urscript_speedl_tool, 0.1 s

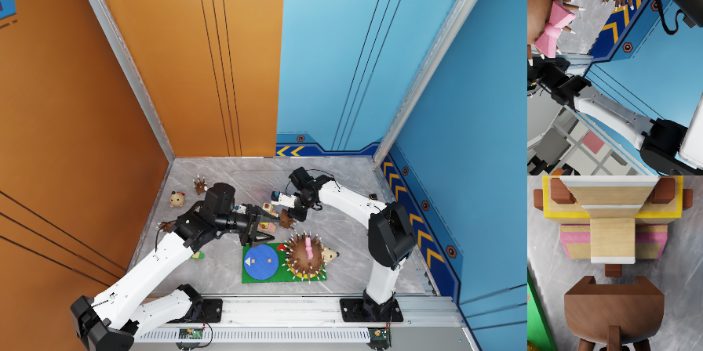R 105 780 448, -33 94 9, 27 0 96, 7. L 26 579 287, 93 38 4, 30 -78 56, 56. Camera 884, 0 76 65, 100 1 0

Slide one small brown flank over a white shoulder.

speedl(in_tool([0.031, 0.000, 0.010, 0.00, 0.00, 0.00]), a=5) # right
rq_move(255) # right
speedl(in_tool([0.000, 0.000, 0.000, 0.00, 0.00, 0.00]), a=5) # left
rq_move(109) # left
